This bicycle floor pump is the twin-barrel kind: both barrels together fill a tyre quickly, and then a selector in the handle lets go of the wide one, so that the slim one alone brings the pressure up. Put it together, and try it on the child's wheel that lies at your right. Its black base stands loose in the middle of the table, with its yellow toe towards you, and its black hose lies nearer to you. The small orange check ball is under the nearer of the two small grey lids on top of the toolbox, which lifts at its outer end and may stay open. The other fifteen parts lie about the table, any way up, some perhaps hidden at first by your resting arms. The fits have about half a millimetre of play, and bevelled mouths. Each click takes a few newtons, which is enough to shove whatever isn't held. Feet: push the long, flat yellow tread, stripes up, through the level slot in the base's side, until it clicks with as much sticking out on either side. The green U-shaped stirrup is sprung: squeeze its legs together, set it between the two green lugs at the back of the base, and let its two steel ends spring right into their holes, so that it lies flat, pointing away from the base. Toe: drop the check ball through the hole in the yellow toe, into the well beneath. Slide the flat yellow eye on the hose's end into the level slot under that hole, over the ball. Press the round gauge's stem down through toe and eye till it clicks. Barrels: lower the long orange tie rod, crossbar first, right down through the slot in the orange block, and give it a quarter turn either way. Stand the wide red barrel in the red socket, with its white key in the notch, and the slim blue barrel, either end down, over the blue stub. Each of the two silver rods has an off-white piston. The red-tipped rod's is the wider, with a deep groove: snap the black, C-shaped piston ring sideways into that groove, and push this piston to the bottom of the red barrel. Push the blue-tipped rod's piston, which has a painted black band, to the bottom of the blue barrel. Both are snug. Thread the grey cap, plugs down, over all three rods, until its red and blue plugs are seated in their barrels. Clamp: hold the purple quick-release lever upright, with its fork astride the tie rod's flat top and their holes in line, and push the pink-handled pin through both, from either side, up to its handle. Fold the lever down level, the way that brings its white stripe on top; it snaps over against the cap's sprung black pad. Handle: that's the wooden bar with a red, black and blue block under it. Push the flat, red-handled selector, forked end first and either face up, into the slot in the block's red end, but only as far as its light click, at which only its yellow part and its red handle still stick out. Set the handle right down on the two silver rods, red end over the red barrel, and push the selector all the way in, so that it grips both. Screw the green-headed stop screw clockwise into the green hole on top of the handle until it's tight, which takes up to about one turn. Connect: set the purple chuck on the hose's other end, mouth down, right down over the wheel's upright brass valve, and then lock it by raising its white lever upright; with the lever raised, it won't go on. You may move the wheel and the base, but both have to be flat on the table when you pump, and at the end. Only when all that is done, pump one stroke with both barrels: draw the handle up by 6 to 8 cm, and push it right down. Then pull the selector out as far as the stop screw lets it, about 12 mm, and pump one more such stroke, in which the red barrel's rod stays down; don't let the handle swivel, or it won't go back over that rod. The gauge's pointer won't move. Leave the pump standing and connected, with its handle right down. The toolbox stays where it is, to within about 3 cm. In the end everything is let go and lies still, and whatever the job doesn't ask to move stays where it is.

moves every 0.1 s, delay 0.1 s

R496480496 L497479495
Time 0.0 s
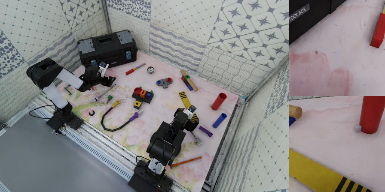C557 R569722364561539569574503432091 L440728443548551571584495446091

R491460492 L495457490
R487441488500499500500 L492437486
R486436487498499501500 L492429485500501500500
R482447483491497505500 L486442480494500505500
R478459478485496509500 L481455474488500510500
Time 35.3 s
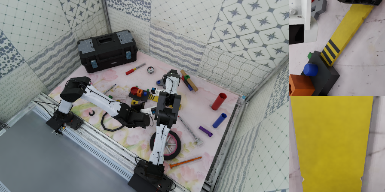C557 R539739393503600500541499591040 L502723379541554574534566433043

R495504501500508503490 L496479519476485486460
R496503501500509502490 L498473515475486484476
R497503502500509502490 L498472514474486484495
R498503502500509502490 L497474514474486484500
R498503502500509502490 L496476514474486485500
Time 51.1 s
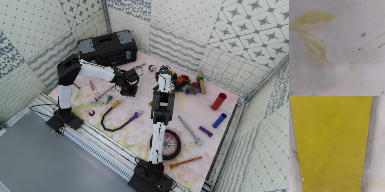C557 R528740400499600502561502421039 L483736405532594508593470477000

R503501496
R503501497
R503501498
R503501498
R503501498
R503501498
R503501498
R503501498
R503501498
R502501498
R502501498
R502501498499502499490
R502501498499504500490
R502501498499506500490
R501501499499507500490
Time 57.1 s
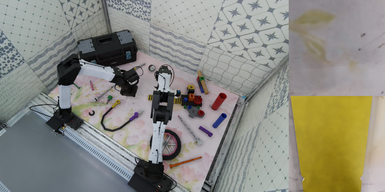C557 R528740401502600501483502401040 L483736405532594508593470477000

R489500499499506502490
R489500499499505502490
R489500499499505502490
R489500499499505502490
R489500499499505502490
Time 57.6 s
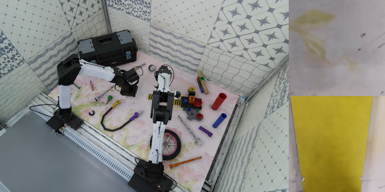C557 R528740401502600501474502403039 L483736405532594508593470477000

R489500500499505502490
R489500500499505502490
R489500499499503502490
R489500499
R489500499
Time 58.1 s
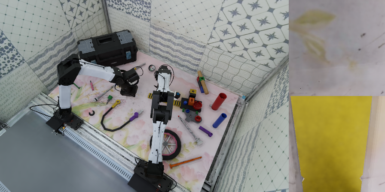C557 R528740402502600501467502406039 L483736405532594508593470477000

R489500499
R489500499
R489500499
R489500499
R489500499499498502490
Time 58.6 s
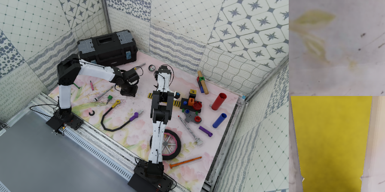C557 R527740402502600501466502406040 L483736405532594508593470477000

R491500499500498502490
R493500499
R496500499
R496500499
R496500499
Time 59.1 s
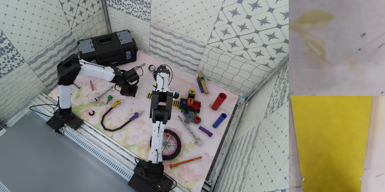C557 R526740401502600500467501406039 L483736405532594508593470477000

R496500499
R497501499
R497500499
R497500499
R497500499
R497500499
R497500499
R497500499
R498500499
R498499500
R498499500
R498499501
R498499501 L500503500
R498498501 L500506500
R498498501 L500506500
R498498501 L500509500
R498499501 L499512500
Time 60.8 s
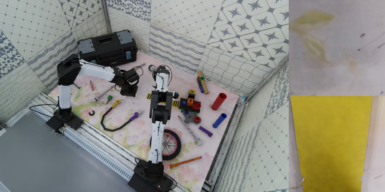C557 R526740401503600500468501405040 L483736405533594508592470477000

R498499501 L499512500
R499498501 L497513499
R498498501 L497512499
R498498501 L496512499
R499499501 L496512499
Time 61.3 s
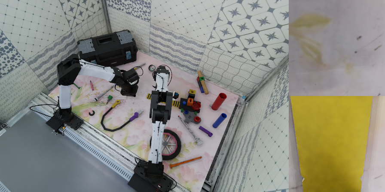C557 R526740401503600500468501405040 L484736406534594508592469477000

R498498501 L496512499
R498498501 L496512499
R498498501 L496512498
R499498501 L497511498
R499498501 L498509499
R498498501 L499508499
R499498501 L499508499
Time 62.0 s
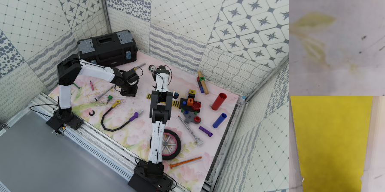C557 R526740401502600500468501405040 L483737406534594508592469477000

R499498501 L498508499
R499498501 L498508499
R499498501 L498508499
R499498501 L498508499
R499498501 L498508499
R499498501 L498508499
R499498501 L498507499
R499498501 L498505499
R499498501 L500502499
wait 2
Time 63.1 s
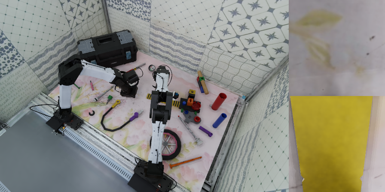C557 R526740401502600500468501405040 L483739406532594508593470477000

hold
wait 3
R500501500
R500502500
R500502500500500499523
R501502501500500499523
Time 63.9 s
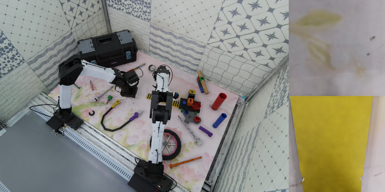C557 R525740401500600501468501405040 L483739406532594508593470477000

R501502500500500499521
R506500501500500496500
R508501501500500494500
R510500501500500493500
R510500501500500493500
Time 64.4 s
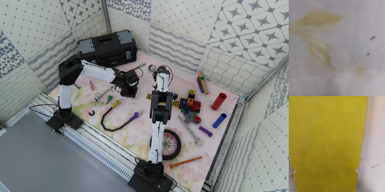C557 R523740401495600501468499405061 L483739406532594508593470477000

R510500501500500493500
R510500501500500493500
R510500501500500493500
R511500501500500493500
R510500501500500493500
R509500501500500494500
R508500501500500494500
R508500501500500494500
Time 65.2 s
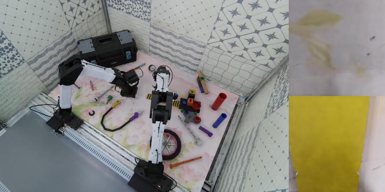C557 R523740401496600501468500405061 L483739406532594508593470477000

R508500501500500495500
R507500501500500495500
R507500501500500495500
R507500501500500495500
R507500501500500495500
R507500501500500495500
R507500501500500495500
R506500501500500496500
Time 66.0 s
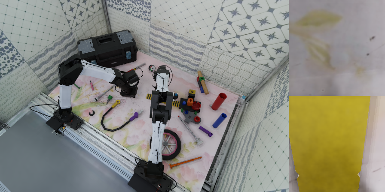C557 R524740401498600501468500405061 L483739406532594508593470477000

R504500501
R502500501
hold
hold
hold
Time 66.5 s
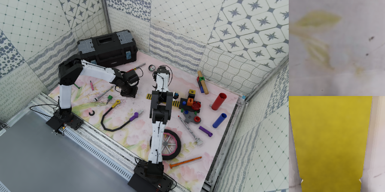C557 R525740401501600501468501405061 L483739406532594508593470477000

R500486501 L500484499
R500472500 L500469499
R509461498499500498500 L501464501503505498540
R518457494498500496500 L500463502506510495540
R520465489497500495500 L497469501506511495540
